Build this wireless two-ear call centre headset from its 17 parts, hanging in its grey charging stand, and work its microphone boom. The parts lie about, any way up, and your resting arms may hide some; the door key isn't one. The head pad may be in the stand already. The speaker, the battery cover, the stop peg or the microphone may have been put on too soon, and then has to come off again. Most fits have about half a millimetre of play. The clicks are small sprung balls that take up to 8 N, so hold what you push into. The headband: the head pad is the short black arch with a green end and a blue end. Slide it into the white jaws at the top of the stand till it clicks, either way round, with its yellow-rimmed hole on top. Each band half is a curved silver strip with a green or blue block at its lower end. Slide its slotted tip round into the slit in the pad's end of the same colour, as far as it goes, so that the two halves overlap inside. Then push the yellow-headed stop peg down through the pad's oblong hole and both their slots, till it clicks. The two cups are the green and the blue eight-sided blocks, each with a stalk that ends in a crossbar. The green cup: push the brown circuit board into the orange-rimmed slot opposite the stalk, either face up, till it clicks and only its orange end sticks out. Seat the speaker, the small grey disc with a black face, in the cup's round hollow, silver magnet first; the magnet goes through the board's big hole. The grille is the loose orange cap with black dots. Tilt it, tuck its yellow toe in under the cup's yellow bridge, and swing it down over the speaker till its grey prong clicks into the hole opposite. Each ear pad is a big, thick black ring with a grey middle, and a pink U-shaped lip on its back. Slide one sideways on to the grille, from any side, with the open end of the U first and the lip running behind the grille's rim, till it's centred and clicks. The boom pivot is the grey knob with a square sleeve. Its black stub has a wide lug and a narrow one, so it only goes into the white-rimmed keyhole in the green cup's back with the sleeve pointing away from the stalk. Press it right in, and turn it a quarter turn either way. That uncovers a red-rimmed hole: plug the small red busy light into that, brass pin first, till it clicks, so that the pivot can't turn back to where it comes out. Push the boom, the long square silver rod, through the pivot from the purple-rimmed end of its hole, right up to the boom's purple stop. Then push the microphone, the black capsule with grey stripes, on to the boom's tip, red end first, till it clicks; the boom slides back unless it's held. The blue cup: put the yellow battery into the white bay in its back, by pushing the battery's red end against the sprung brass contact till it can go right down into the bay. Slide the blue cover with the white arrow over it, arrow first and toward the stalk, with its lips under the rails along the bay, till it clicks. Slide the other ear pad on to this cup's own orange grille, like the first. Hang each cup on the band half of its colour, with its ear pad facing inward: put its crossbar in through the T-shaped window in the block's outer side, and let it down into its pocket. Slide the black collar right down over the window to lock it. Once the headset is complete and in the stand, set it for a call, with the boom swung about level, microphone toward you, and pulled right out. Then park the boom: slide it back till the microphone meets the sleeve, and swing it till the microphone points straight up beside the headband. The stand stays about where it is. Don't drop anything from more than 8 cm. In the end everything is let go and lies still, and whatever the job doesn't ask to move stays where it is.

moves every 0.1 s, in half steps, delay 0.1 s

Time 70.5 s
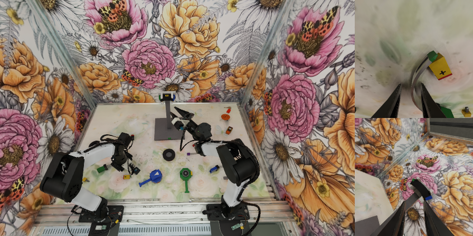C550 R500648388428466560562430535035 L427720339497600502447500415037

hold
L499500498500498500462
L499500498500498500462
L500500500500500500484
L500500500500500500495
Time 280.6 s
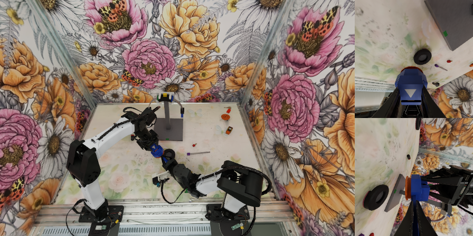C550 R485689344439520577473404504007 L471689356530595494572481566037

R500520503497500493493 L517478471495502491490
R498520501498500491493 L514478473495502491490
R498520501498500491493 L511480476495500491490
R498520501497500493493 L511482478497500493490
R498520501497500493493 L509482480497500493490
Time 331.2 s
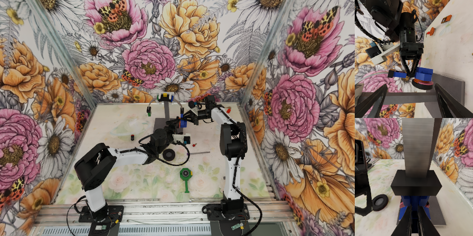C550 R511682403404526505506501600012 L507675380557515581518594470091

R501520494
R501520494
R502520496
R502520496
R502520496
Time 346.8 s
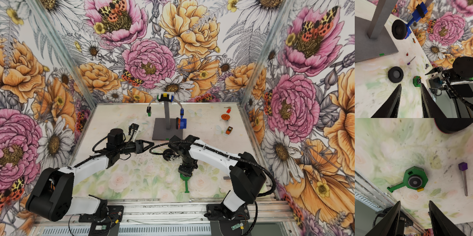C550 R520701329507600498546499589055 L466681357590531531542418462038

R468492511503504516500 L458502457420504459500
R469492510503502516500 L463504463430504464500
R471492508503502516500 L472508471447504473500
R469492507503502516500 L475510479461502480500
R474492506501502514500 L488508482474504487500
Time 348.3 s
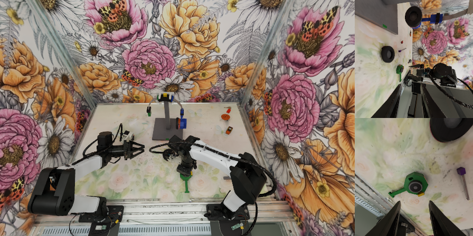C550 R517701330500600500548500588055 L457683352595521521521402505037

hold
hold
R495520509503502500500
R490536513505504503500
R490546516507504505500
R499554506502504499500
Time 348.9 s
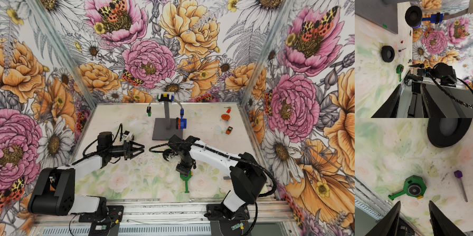C550 R515702332497600503549499587055 L457683352595521521521402504037

R507554499
R509550495497502493500
R512548493494502492500
R512540493494500492500
R515538490494500492500
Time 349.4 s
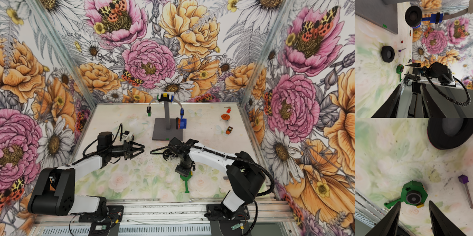C550 R514707332496600504549499587055 L457683352595521521521402504037

R517538486492500491500
R520542484491500489500
R520540484491500489500
R519536485492500491500
R516530487492500491500
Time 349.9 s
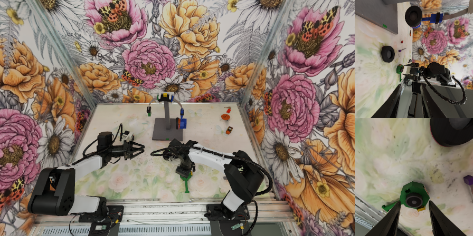C550 R515710332497600503549499587055 L457683352595521521521402504037

R514526489495500491500
R514526489495500491500
R514524489494500492500
R517524489494502492500
R514520489494500492500
R509512492496500495500
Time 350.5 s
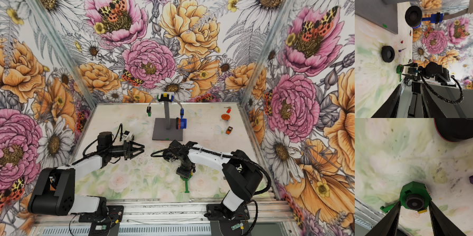C550 R516712331500600500549500587055 L457683352595521521521402504037

R503506497
hold
hold
R500500500500500500460
R500500500500500500460
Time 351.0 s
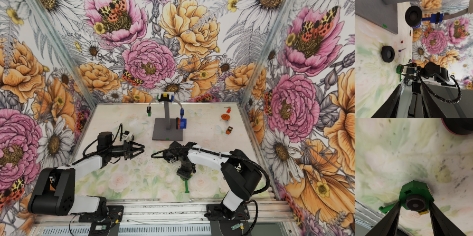C550 R517713330500600500549500587036 L457683352595521521521402504037

R500500500500500500464
R500500500500500500466
R500500500500500500466
R500500500500500500466
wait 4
R506476495497494497490
R511452491496490495490
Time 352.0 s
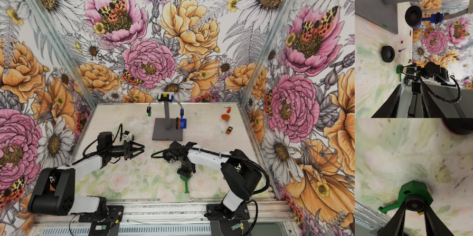C550 R517713330501600500549500587035 L457683352595521521521402504037

R537444504497490497490
R556444522503490503490
R559454525504492505490
R566470524504494505490
R574488518501494502490
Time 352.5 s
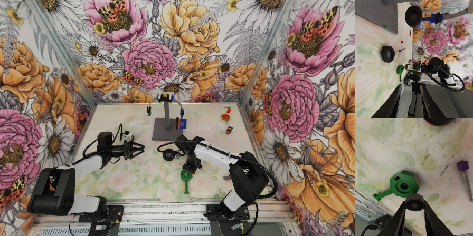C550 R525706334500600500550500587035 L457683352595521521521402504037

R583496517
R584496530506500501490
R572496535510504502490
R560496536513504503490
R548496533514504504490
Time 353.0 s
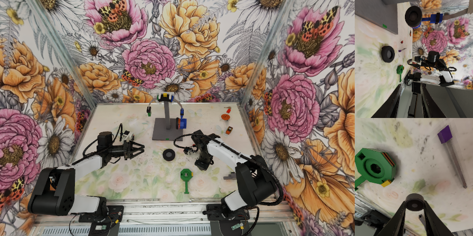C550 R542708339500600499557500582035 L457683352595521521521402504037

R526492525513498503490
R514500511507496502490
R507508502504494502490
R507514497500496500490
R507514497
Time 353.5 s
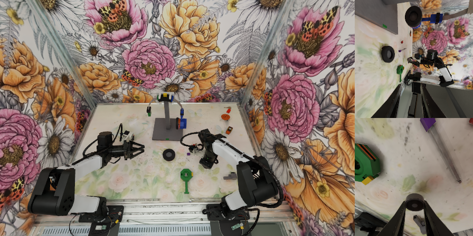C550 R546710340500600501558500581035 L457683352595521521521402504037

R506510501502498499490
R506512498
R506514498499498498490
R507514497
R506510501
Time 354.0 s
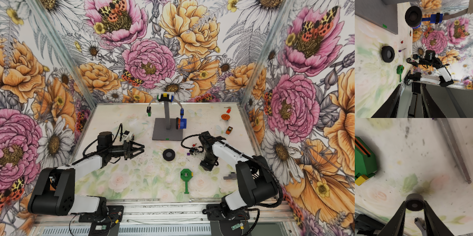C550 R547713339500600500559500581035 L457683352595521521521402504037

R504504502
R503500503
R503498503
hold
hold
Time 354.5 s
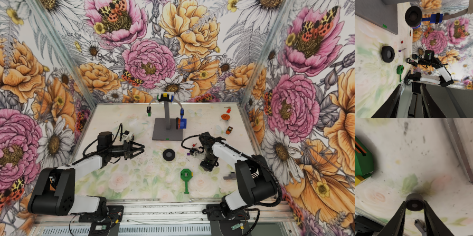C550 R547714339500600500558500581035 L457683352595521521521402504037

R501504504
R498508507503500500490
R499514506
R500516503
R500516500
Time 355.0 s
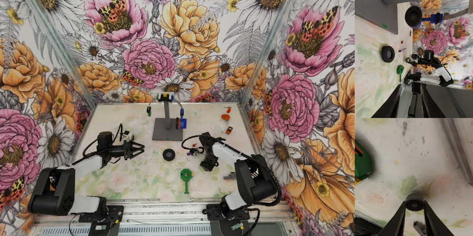C550 R547715339500600500558500582035 L457683352595521521521402504037

R500516497497502500490
R500500500500500500490
hold
R498498501
R498496501
R498494501
R498492501
R498492501
R498492501500500500528
R498492501500500500528
R498492501500500500524
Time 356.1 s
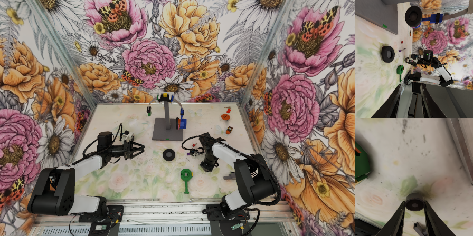C550 R547716339500600500558500582061 L457683352595521521521402504037

R500492503
R498494504
R498494504
R500496503
hold
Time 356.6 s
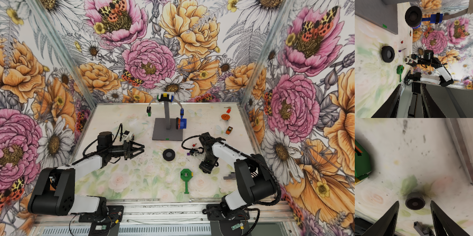C550 R547715339500600500558500582061 L457683352595521521521402504037

hold
hold
R503472487494494499500
R506444472489488499500
R486424480494466505500
R470422488498446510500
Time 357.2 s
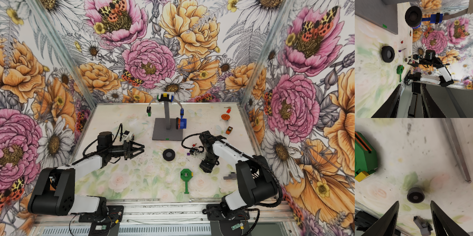C550 R547708339500600500554500584061 L457683352595521521521402504037

R451450483496424514500
R435476473494406518500
R428494465491398520500
R427498467491394520500
R425498471494394521529
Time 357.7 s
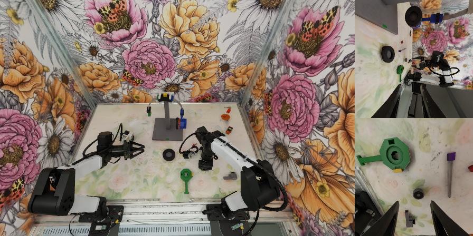C550 R536701339492600498503502600061 L457683352595521521521402504037

R423500472495394522529
R424502469495398522515
R426500472495402522500
R431502479496418521500
R437504486498432520500
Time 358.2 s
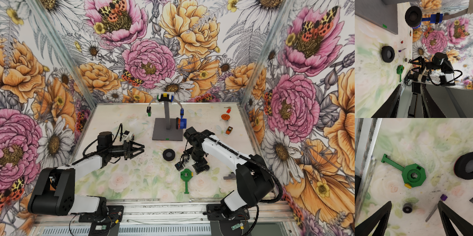C550 R520700337484598491444499583089 L457683352595521521521402504037

R459522484494456512500
R475536482492474506500
R487532484491488502500
R493528485491494502500
R496522485491496502500
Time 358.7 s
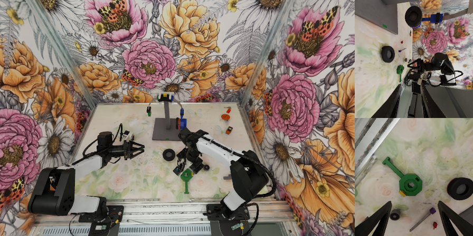C550 R515701337482598488431496572089 L457683352595521521521402504037

R496520483491496502500
R498520481490498500500
R499520483492498499500
R499516486492498499500
R498510491
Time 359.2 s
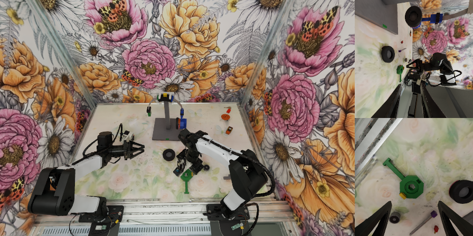C550 R515704335483597485430499571089 L457683352595521521521402504037

R497504497
hold
hold
hold
R494518505504506502500
R486536511509510505500
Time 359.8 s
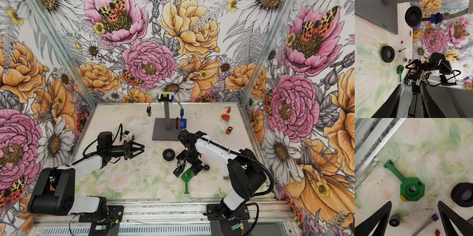C550 R515705335482597484429499571089 L457683352595521521521402504037

R489548506507510505500
R491546508505510503500
R492536509504510502500
R492522509504508502500
R492518506503506500500
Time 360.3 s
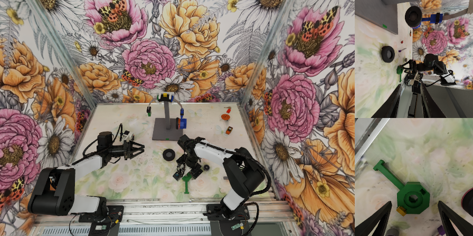C550 R515714333481597485431498572089 L457683352595521521521402504037

R495516504
R498518501
R500516500
R500514500499504498500
R502514499
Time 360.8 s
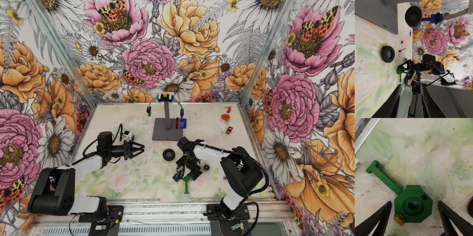C550 R514717333481597485431498572089 L457683352595521521521402504037

R503514497497504497500
R503510497
R500504500
hold
hold
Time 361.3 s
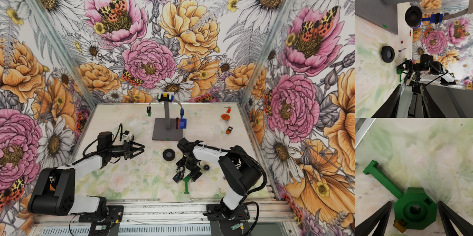C550 R515719332482597484431499572089 L457683352595521521521402504037

R501500502500506500460
R501500502500506500460
R501500502500504500460
R501500502500504500460
R501500502500502500460
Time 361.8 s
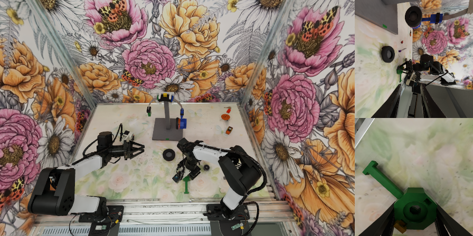C550 R515719332482597484432499573066 L457683352595521521521402504037

R501500502500502500460
hold
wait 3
R503470495497510497490
R507440489492522493490
R487418516495548497490
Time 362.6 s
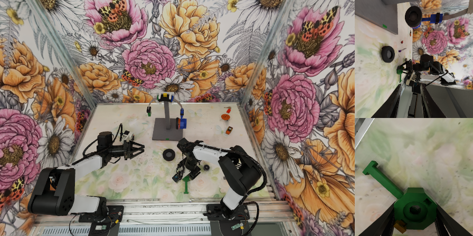C550 R516718331483597483435502576066 L457683352595521521521402504037

R461404547501570502490
R443414569503588507490
R438430573501600507490
R438442573496604511490
R435448578493606513490
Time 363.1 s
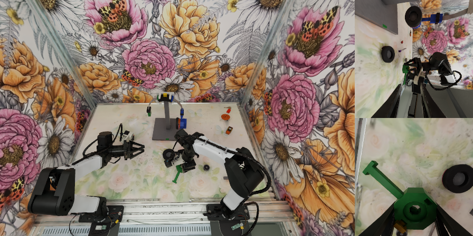C550 R508704341474596495480500598066 L457683352595521521521402504037

R430452582491606518490
R426450586491606520490
R426446586493598523490
R427444588495592525490
R427450572499570521490
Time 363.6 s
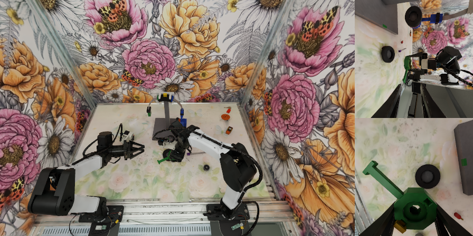C550 R498698352465594505540510591066 L457683352595521521521402504037

R424454556503550516490
R425462535507524512490
R428466519510508510490
R450470517511504507490
R468474521512502506490
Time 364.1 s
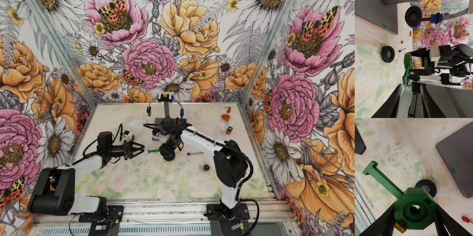C550 R487695355462592509554514583066 L457683352595521521521402504037

R482476525511504504490
R485478525511502504490
R485476525511502504490
R485476523511502504490
R487480519509500505490
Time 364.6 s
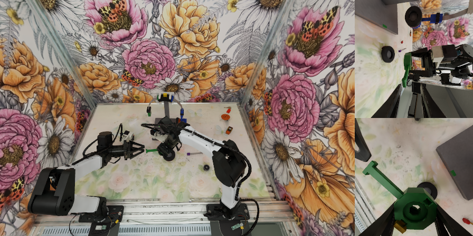C550 R486693357462592512555512582066 L457683352595521521521402504037

R492488512505500503490
R493494508
R495496507
R497498503
hold
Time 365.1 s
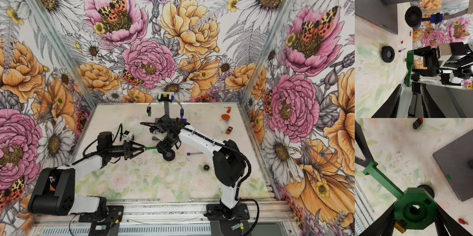C550 R485692358461591514555511583066 L457683352595521521521402504037

hold
hold
L518502516506496498500
L534502529510494497500
L539504533510494497500
L536508522506494498500
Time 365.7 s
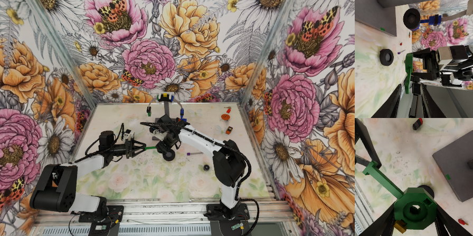C550 R485692358461591514555511583066 L461684355596520522520402501037

L528508513503494497500
L525512505
L521516501497498500500
L516516500
L513516497
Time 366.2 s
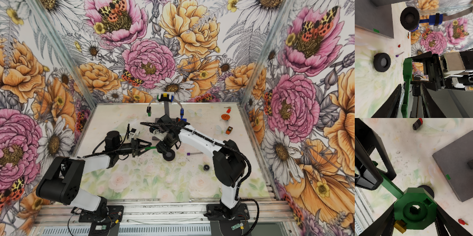C550 R485692358461591514555511583066 L467685357596518523519402500037

L513514497497500503500
L513516494
L515518493497502503500
L510514497
L506510498
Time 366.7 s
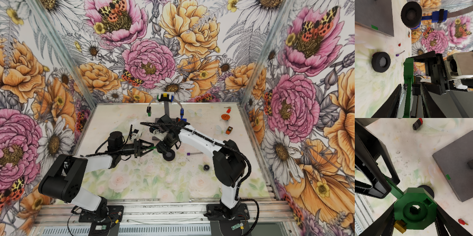C550 R485692358461591514555511583066 L469687356596519521520402501037

L502506499
L502504499
L502504499
L502504499
L502504499
L500504500
L499506498
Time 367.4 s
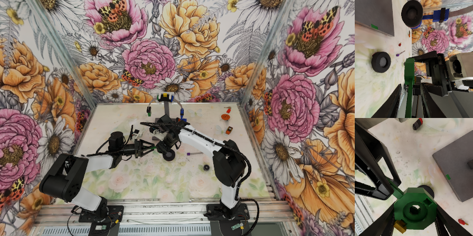C550 R485692358461591514555511583066 L469687357596520522520402501037

L499506498
L499506498
L499504498
L499504498
L499502498498500501462
L499502498498500501462
L499502498500500500484
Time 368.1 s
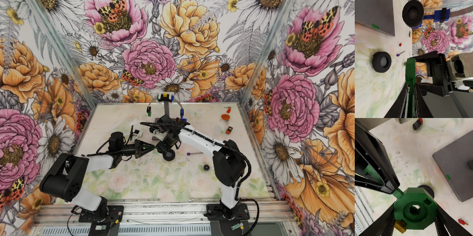C550 R485692358461591514555511583066 L469687356596520521520402501007

L500502500498500501493
L500502500498500501493
L500502500498500501493
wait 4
R501500502502500499516
R501500502502500499516
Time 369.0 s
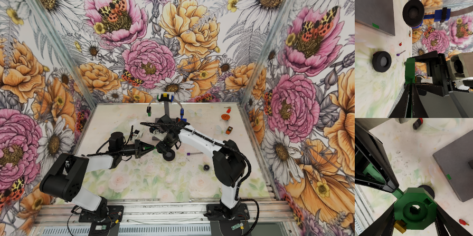C550 R485692358460591514555512582066 L469687356596520521520402502007

R501498502502500499515
L501490502
L503486503507502497493
L503486503507502497493
L503486503507502497493
L501486502507502497493
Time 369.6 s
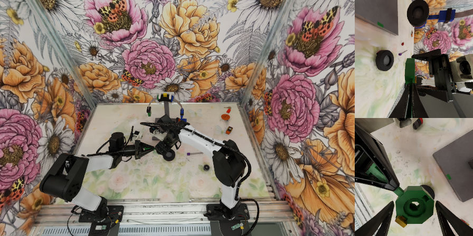C550 R485692358461591514556511582080 L469689356595522521522402504007

R514478499500504497500 L501488502505502496493
R529458495499508496500 L503490500
R566442508503526497500 L503494497
R594426524511542501500 L502496499
R625432537517558502500
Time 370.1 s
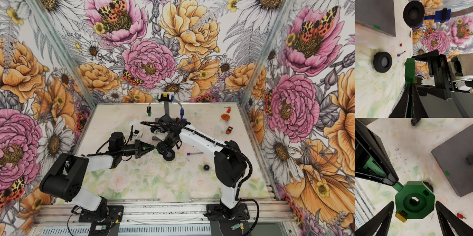C550 R490687358463591517560510579080 L469687357596520522520402501007

R646454544516568500500
R650480548514572499500 L500504497
R643492549514570499500 L500504497
R637496554517570502470 L499504498
R636494560520570502470 L500504500
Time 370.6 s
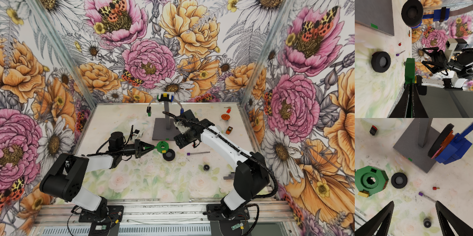C550 R518683364477590537588503548067 L469687356596519521520402501007

R634494564524570504484 L500504500
R634498567524570504500 L500504500
R634502567525568503500 L500504500
R635504568527568504500 L500504500
R633510570528568503500 L499504498
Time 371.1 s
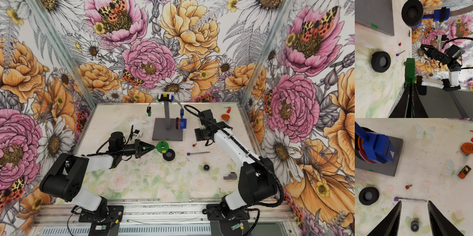C550 R544687374497586552600499507051 L469687356596519521520402501007

R632514571528568503500
R630524572527566501500
R631536569526566500500
R630544565523564500500
R627546562522564498500
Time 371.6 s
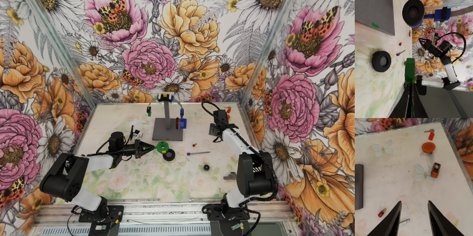C550 R568695385520580557595500468051 L469687356596520521520402502007

R609544558519554498500
R591540552519544498500
R562534535514530499500
R542528523510520500500
R525514515509512498500
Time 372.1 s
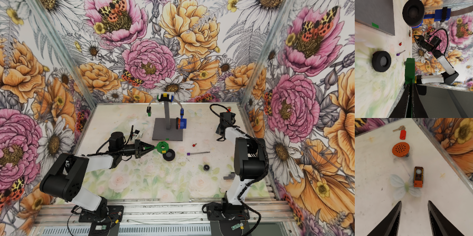C550 R581707391533578553585500447051 L469687356596520521520402502007

R518506509506510498500
R517500505506508498500
R515500503504508499500
R514500501504508499500
R516502500504508499500
